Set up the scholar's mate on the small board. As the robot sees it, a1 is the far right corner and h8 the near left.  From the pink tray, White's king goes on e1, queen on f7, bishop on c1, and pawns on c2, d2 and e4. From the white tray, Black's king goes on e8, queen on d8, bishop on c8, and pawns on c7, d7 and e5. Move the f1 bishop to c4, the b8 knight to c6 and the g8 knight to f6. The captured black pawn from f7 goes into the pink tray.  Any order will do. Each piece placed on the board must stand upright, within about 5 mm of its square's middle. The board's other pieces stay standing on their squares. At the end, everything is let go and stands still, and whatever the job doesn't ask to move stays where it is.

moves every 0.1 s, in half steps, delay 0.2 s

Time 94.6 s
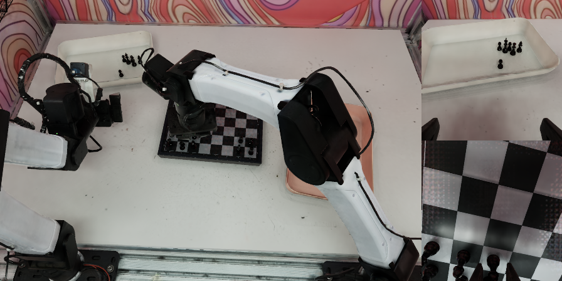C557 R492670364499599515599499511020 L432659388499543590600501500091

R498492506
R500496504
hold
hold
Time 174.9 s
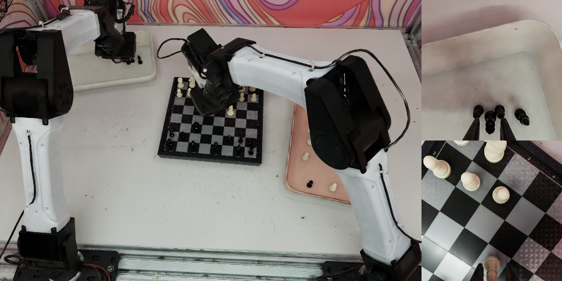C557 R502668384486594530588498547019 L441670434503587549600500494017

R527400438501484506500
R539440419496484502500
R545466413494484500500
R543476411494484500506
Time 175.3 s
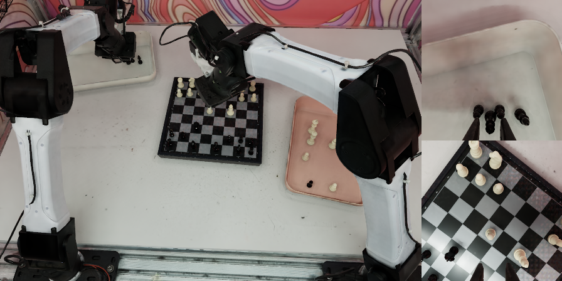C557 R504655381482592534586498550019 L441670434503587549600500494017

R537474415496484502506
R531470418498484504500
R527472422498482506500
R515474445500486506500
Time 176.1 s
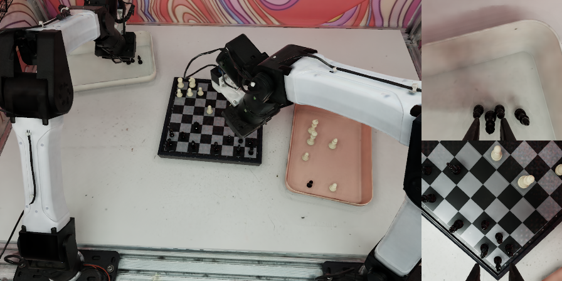C557 R518654359484595526580497560025 L441670434503587549600500494017

R493518483492492499500
R493520485492494499500
R493524485490494497500
R493524485490494497500
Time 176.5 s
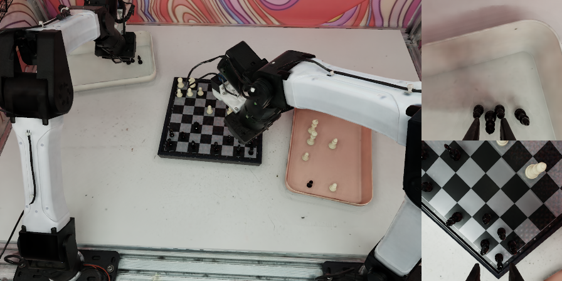C557 R519657357485596523578497562025 L441670434503587549600500494017

R493522487490494499500
R493520487492494499500
R493516489492496499500
R493512489494496501500
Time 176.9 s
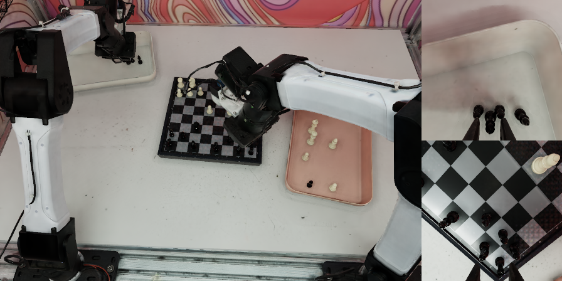C557 R519661357487597520577497563025 L441670434503587549600500494017

R493506489494496501500
R493502489494496501500
R493502489494496501500
R493502489494498501500
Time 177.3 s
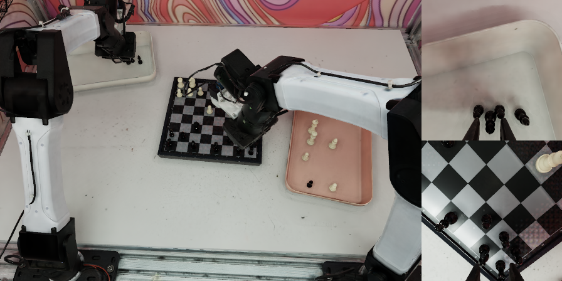C557 R519662357488598519577497564025 L441670434503587549600500494017

R495498490
R497496492
R499496494
R498496498
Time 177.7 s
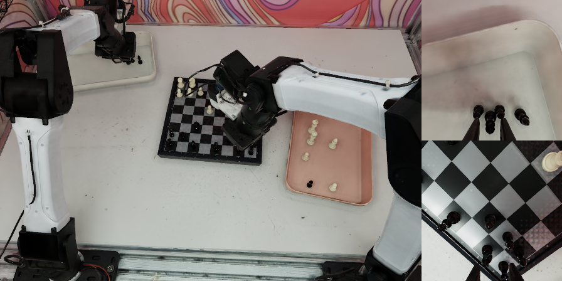C557 R519663356487598517576499564025 L441670434503587549600500494017

R500496500
R500496502
hold
hold
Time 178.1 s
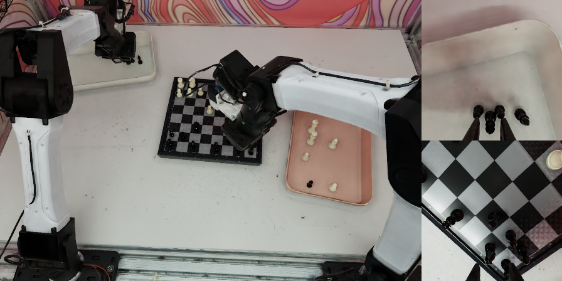C557 R518663355487598516576500565025 L441670434503587549600500494017

R498498498
R494500496
R495508494
R497514494498500498500
R500516498
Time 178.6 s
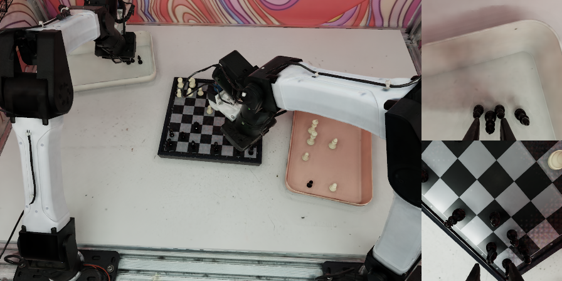C557 R518663355487598515576500565025 L441670434503587549600500494017

R502520500
R502524500496502498500
R502524500
R502524500496502498500
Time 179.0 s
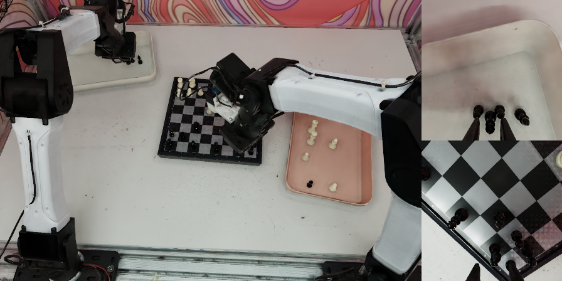C557 R518664354488598514575500566025 L441670434503587549600500494017

R500522502
R500522502498502498500
R500516502
R500512502
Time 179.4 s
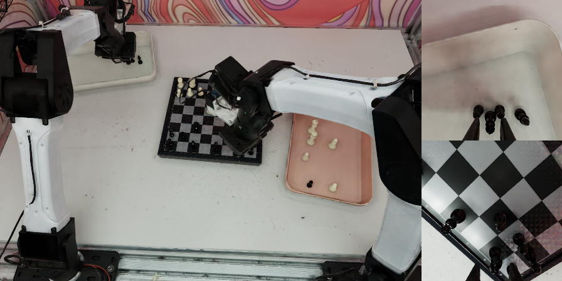C557 R518667354490599512575500566025 L441670434503587549600500494017

R500508504
R500506504
R500508504
R500508504
R500506502
R502506500
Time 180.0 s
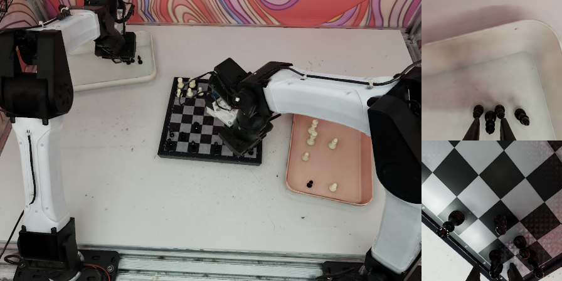C557 R518667354490599512575500566025 L441670434503587549600500494017

R504506498
R504506498
R504504498
hold
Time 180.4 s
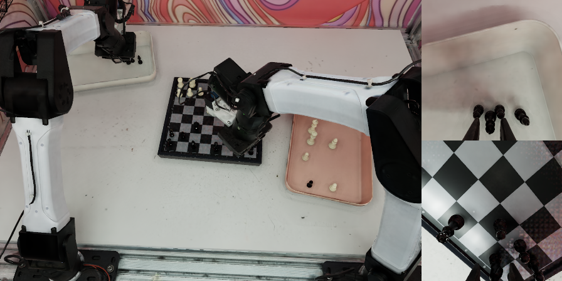C557 R517668354489599513576500565025 L441670434503587549600500494017

hold
hold
R502500498498500498475
R502502498498500498475
R502500500500500498491
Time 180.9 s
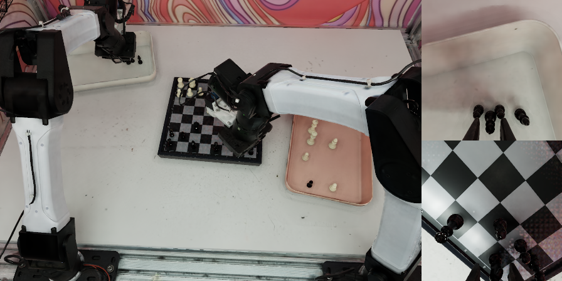C557 R517668354490599512576500565025 L441670434503587549600500494017

R502500498500500498491
R502490498502502500491
R502480498502504502491
R502464500505510506491
R502448500507516509491
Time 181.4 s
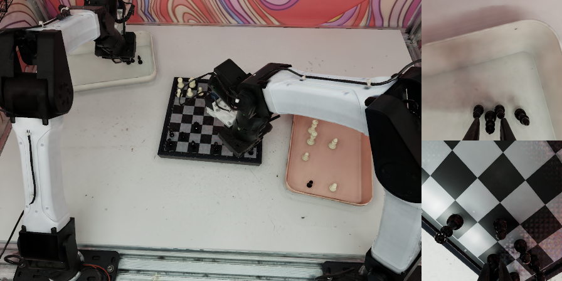C557 R517668354490599512576500565010 L441670434503587549600500494017

R499428514511526511491
R494412530513532513491
R483422555513536513491
R476438568511538513491
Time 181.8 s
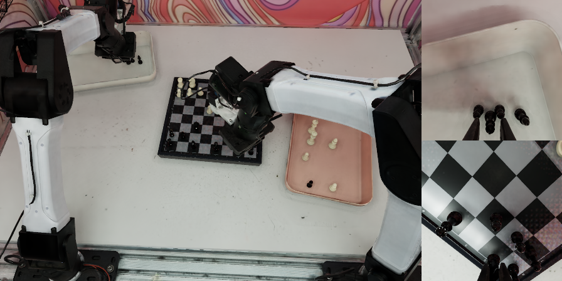C557 R518665354489598514581501559010 L441670434503587549600500494017

R486464553505530508491
R497504540498528500491
R502522530494526496491
R498522530496524496491
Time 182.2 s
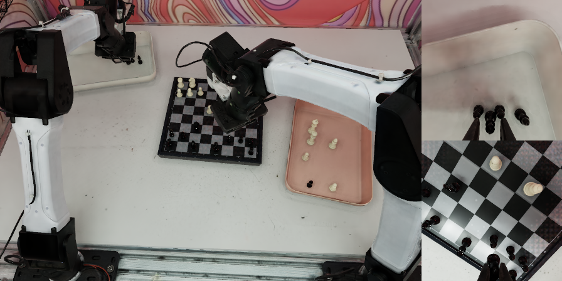C557 R513657362486597521589503546010 L441670434503587549600500494017

R496512530498520498491
R500506524500516500492
R500502520500512500491
R503502516500510500492
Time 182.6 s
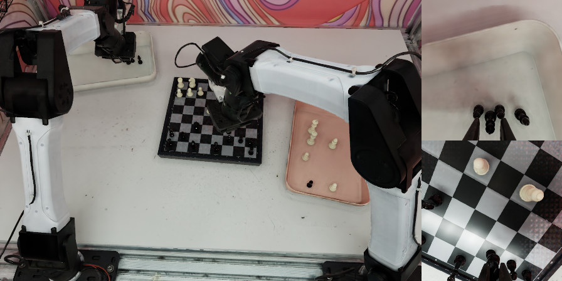C557 R512663365491598517593502538010 L441670434503587549600500494017

R503504516500508498492
R503504516500506498492
R503504516500506498492
R503500514
